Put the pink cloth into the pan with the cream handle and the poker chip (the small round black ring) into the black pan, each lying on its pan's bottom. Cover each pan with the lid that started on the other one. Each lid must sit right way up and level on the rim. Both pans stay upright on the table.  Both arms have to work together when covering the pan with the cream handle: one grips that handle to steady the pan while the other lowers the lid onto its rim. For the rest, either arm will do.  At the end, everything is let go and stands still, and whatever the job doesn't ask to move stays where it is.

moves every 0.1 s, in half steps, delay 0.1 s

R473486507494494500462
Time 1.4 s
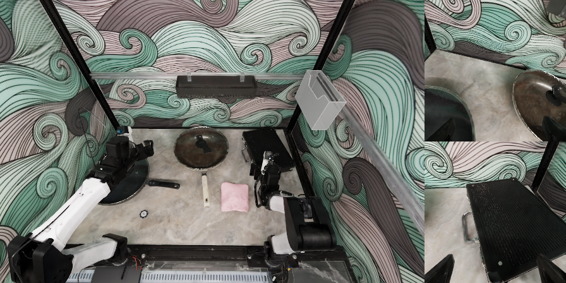C550 R564696380513535593599497487093 L422658379502544590596476510092

R445472513488490498462
R400446525480482497480
R375424533475480497500
R367426530466480496500
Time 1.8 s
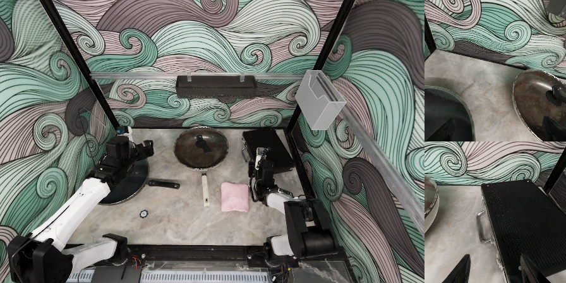C550 R549688385502540592600496500056 L422658379502544590596476510092

R370444520457482496500
R376464513449482492500
R377480511446482489500
R373492510445480487500
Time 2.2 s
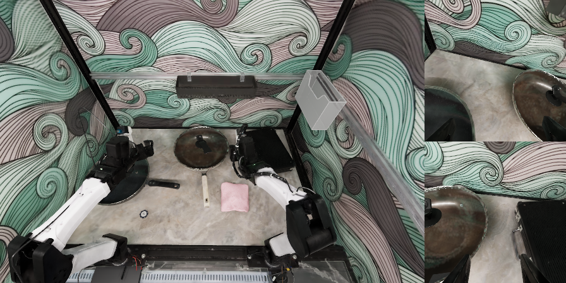C550 R524672392489552585599496516056 L422658379502544590596476510092

R367494508448478489500
R361508508448476489500
R358522505449476490500
R379534499453478491500
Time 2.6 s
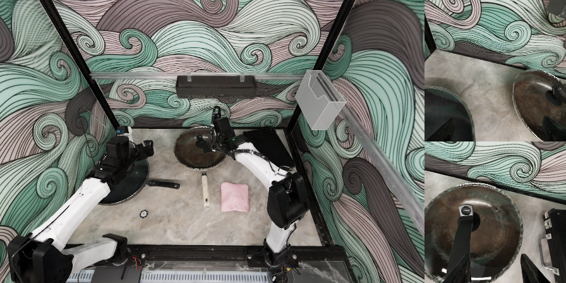C550 R499667399479567571595497530056 L422658379502544590596476510092

R400542493458482491500
R449538481467490492500
R484528481477496492500
R504522477484500493500
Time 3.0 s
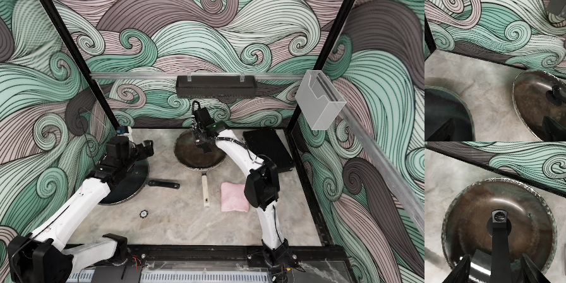C550 R486670400476578558592500538056 L422658379502544590596476510092

R503512486492502497500
R500506494
R499504496
R497502497
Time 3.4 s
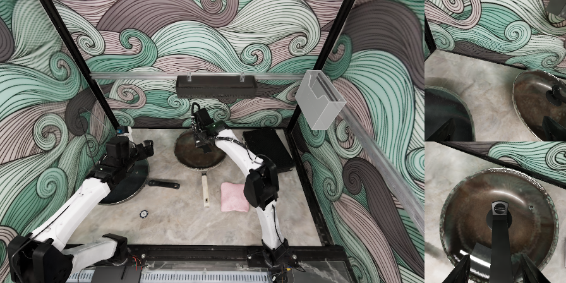C550 R487672398478580556593500537056 L422658379502544590596476510092

R497500497
hold
hold
hold
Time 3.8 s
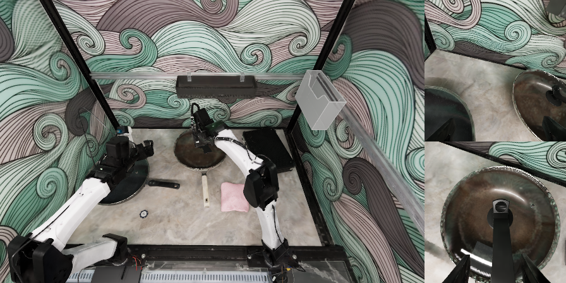C550 R487672398478580556593500537056 L422658379502544590596476510092

hold
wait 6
R502516514
R500532526503500501500
R500548537
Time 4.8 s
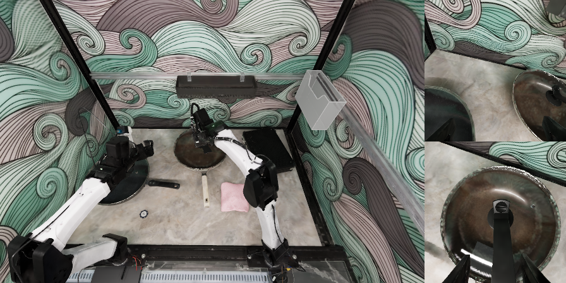C550 R486673398477580556593500537056 L422658379502544590596476510092

R500554539504498500500
R503554535
R503546529
R501536523
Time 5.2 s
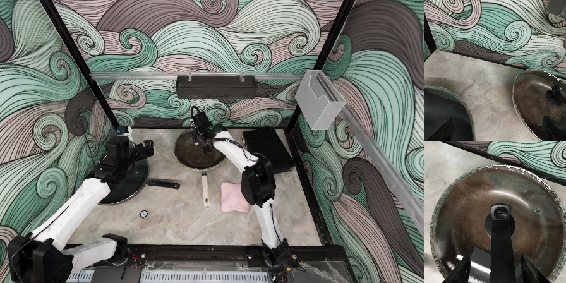C550 R486681403478579557593499537056 L422658379502544590596476510092

R499532518505498502500
R501526513
R503526512
R503520512
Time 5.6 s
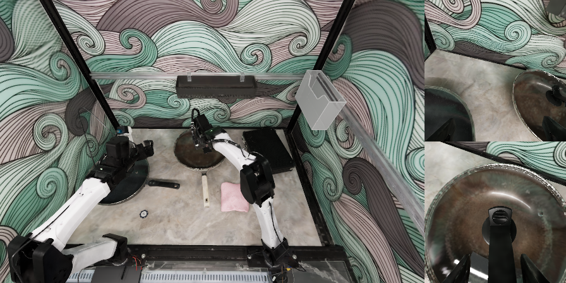C550 R485684404477578558593499537056 L422658379502544590596476510092

R503524512
R504532509
R506534509
R507528506
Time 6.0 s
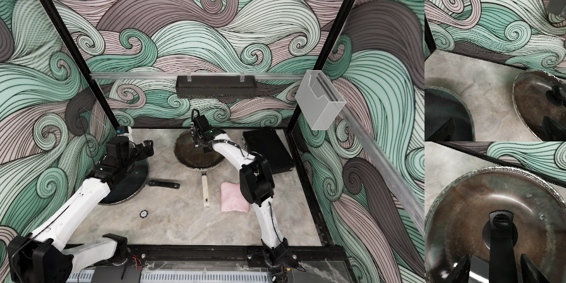C550 R484685406477578559593500537056 L422658379502544590596476510092

R509520505
R509516505
R508514503
R508516503
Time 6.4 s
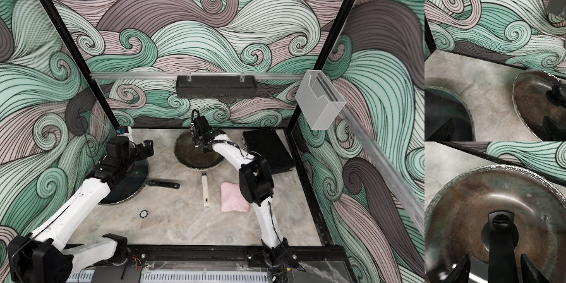C550 R485686406477577559593499537056 L422658379502544590596476510092

R506514500
R503508501
hold
hold
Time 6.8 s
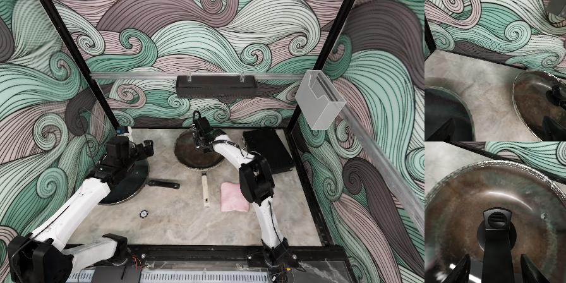C550 R486688406477578558593499538056 L422658379502544590596476510092

hold
hold
hold
R500500500500500500460
R500500500500500500460
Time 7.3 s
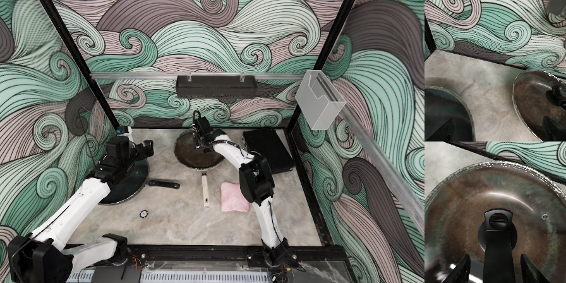C550 R486688406477578558593499538037 L422658379502544590596476510092

R500500500500500500463
R497498499498500501469
R497500499498500501469
R499498498500500500469
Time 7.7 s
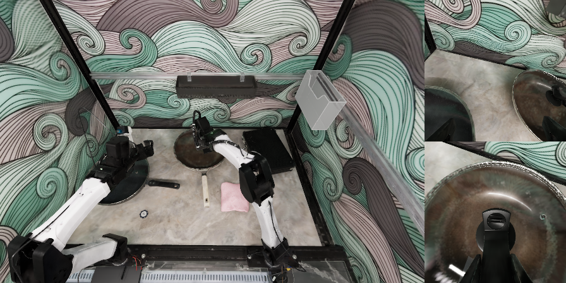C550 R486688407477578558593499538032 L422658379502544590596476510092

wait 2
R497486503505500502490
R497474508510500504490
R494458511513500506490
R493444516518500508490
R494430511513500506490
R496418506509500505490
R497416503503500503490
R499418498501500502490
R499424498
R498430501509500505490
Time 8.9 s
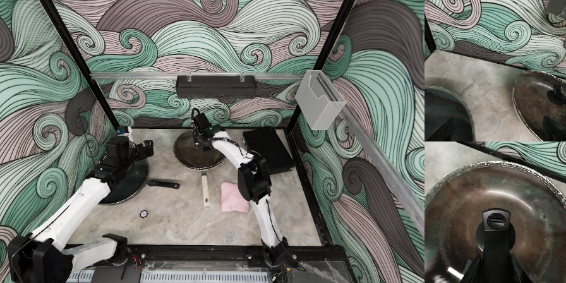C550 R486686405480583552593499538032 L422658379502544590596476510092

R499428509516500507490
R494422517521500509490
R493422520523500508490
R493422520523500508490
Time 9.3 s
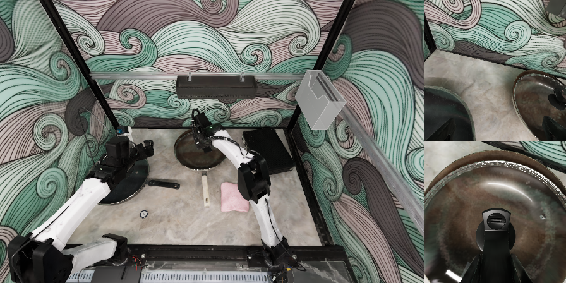C550 R487687404480585550593499538032 L422658379502544590596476510092

R494424522523500508490
R493426525523502510490
R491428525523502510490
R492434523522502511490
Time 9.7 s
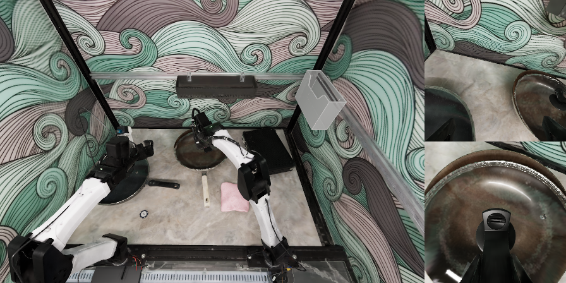C550 R487685404481584550592498538032 L422658379502544590596476510092

R493442520519502510490
R493450516516502509490
R495456509512500508490
R498462505509500507490
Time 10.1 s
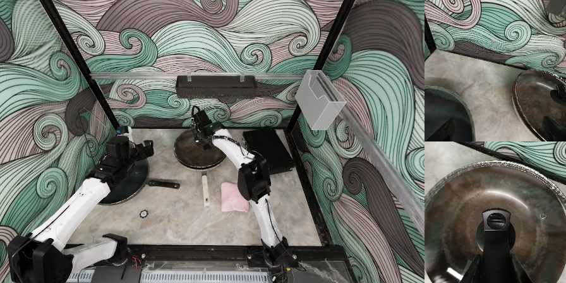C550 R487682406479581554593498538032 L422658379502544590596476510092

R497472503507500506490
R497486503
hold
R498512501
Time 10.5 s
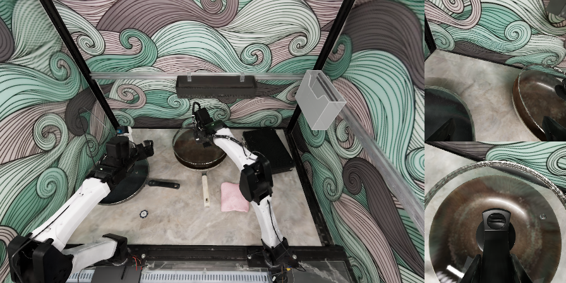C550 R486676407477578558593499538032 L422658379502544590596476510092

R499514498
R499514498
R499514498
R499514498
R499514498
R499512498
R499512498
R523512493497504499490 L517504493500506504460
R549510487497508499490 L533510485499514509460
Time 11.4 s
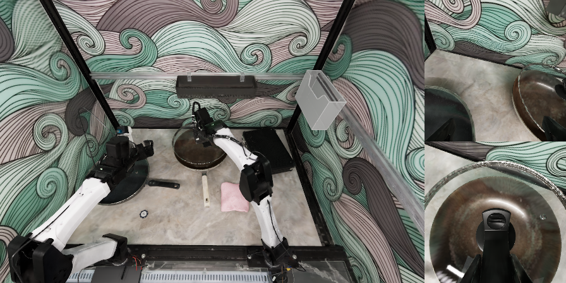C550 R486677407477578558593499538032 L423658379502544590596476510073

R575506478497512499490 L549516476498520516472
R596490476498516501490 L557520471497522520492
R603472482505518502490 L556520469498522522500
R572462492508516503490 L535518475499516518500
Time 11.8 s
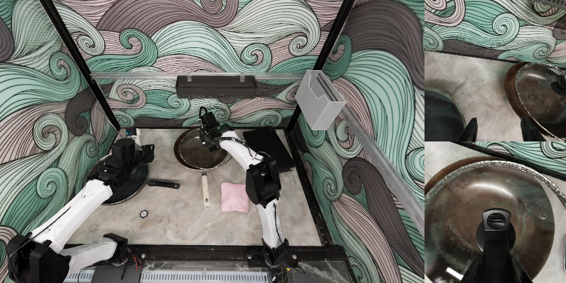C550 R499681402483582555595499532032 L433660375511545588598482497045

R564466494510514504490 L531520475499514520500
R567478490508514503490 L535520473499516520500
R577494478503514501490 L549522467498520522500
R566502478497512499490 L537518474499516520500
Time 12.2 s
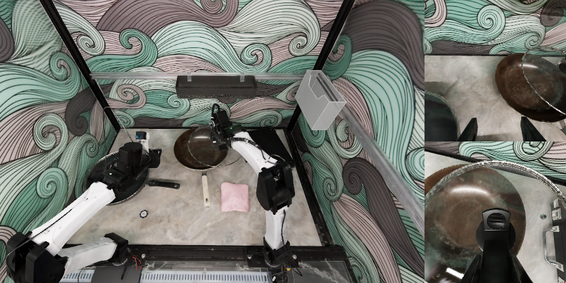C550 R510676401485578560597499525032 L441662372517547587599489487045

R575500483499514498490 L535520475499516520500
R579496483500514500490 L537522474498516522500
R587496476500514500490 L546526471497520525500
R570496481500512500490 L535526475497516520500
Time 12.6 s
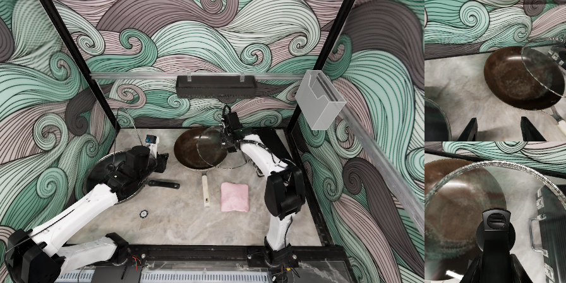C550 R522676398490579560599500517032 L449663367523548585597497476045

R569496483502512499490 L534528478497516520500
R568498481501510497490 L539530478496516523500
R578504475499512498490 L550534474495520526500
R563504479497508499490 L537530479496516523500
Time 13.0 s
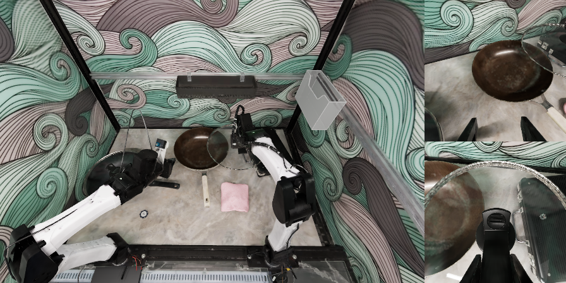C550 R534674396494578562600500510032 L457667363528552581593505465045

R570504481497510499490 L536522481498516522500
R572504482497510499490 L540514482502516521500
R578508475497510499490 L551516477500520522500
R562510477495508498490 L541510484500516517500
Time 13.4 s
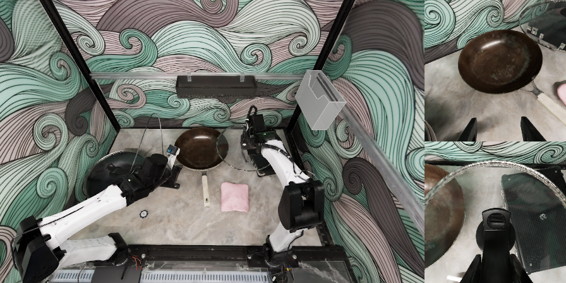C550 R547673393499578563600500502032 L465671359531556577588513454045

R565510478497508497490 L539506484503516518500
R566510478496508500490 L545506482503518518500
R576514474496508500490 L556510478502522521500
R556514478496506500490 L542506485500516517500
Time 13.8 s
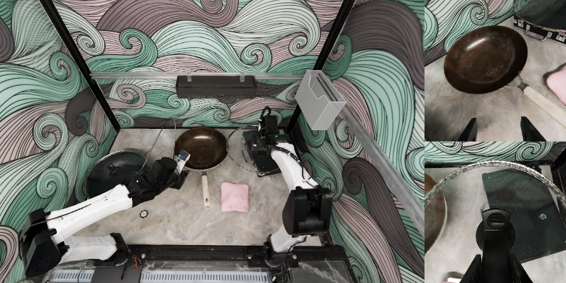C550 R559672391504577563600500494032 L473674355535559572581520445045

R553514481496506500490 L545510482502518521500
R547514483494504500490 L556512478501522523500
R535514484 L557514475501522523500
R516516487494498502490 L561520474501524523500
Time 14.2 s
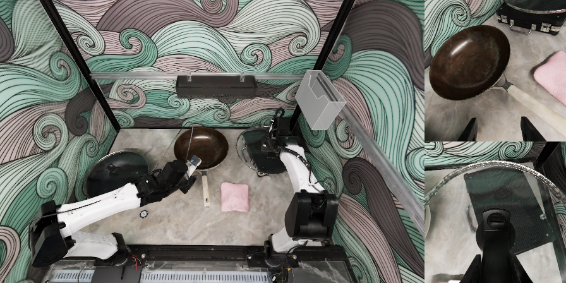C550 R569671389508577563599499488032 L482676351538563567571526435045

R504516488494496502490 L560522472502526525500
R494518490494496502490 L555518476501524523500
R491518493494496502490 L559522474502526525500
R491518493494496502490 L561524474500526526500
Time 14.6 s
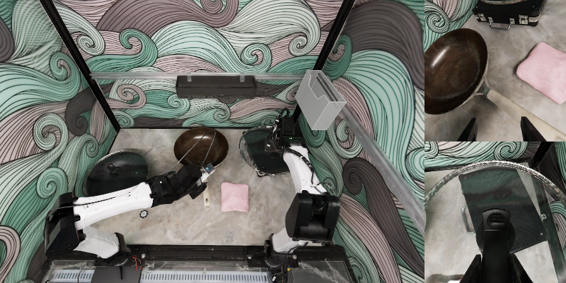C550 R571671388509577563599499487032 L492679347540568562559533426045

R491518493494496500490 L554524474501524523500
R491516495494496500490 L557530471499526524500
R494512496 L558534468498530527500
R495508498 L555530471499528524500
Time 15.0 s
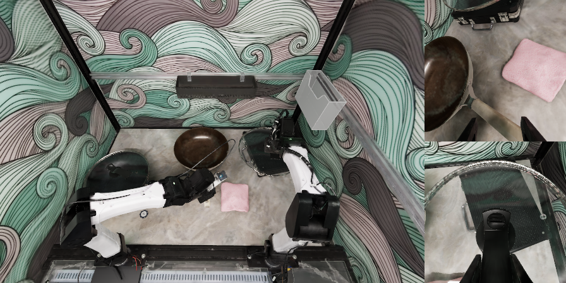C550 R571672388508578562599499488032 L502684342540573556544538419045

R497508497 L560534467497530525500
R497506497 L559538465498530527500
R499506498 L556534469496528523500
R499506498 L550538469496528523500
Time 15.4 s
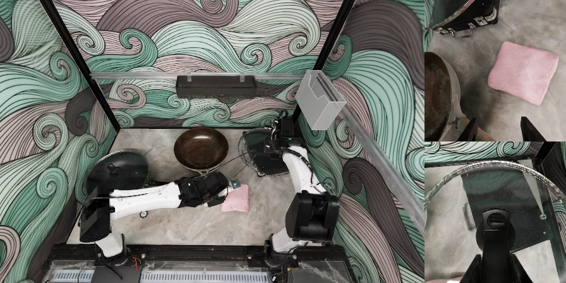C550 R570672387507578562599499489032 L513688338540577549527541413045

R502506499 L540534471496524523500
L537530474497522520500
L532528477497520519500
L520524479498516516500
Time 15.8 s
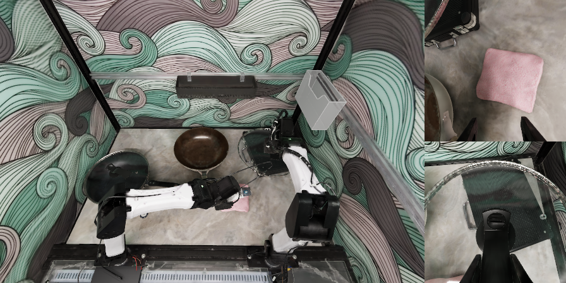C550 R570673387507578562599499489032 L520692335539581545514543411045

L517522483497512514500
L515520483498510512500
L516520485498510512500
L512520487498510512500
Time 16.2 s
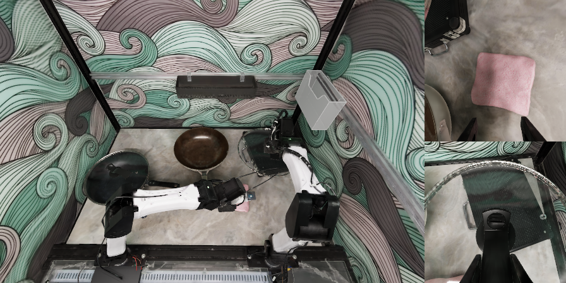C550 R570673387507578562599499489032 L522693333538582543508543410045

L513520488497510510500
L514520486497510510500
L510516487497508510500
L506514489497506508500
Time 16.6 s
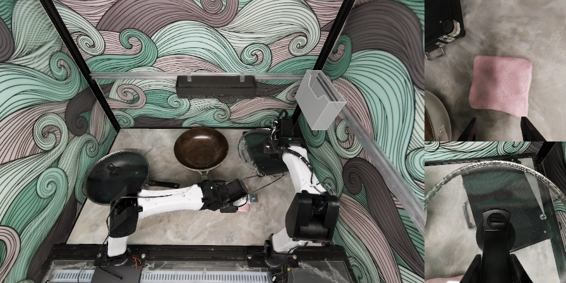C550 R570673387507578562599499489032 L525695332537583541504543410045

L501512491498504505500
L499512492498502505500
L500512494
L500512494498502505500
L500510494
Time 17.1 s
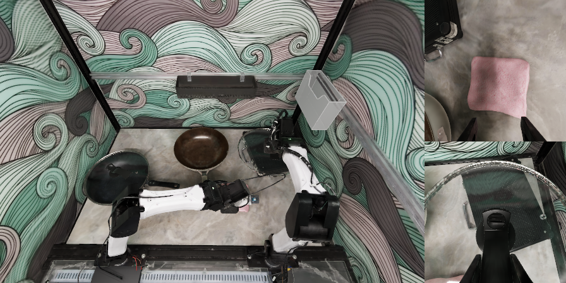C550 R570673387507578562599499489032 L525695332536584540503542409045

L500508496
hold
hold
hold
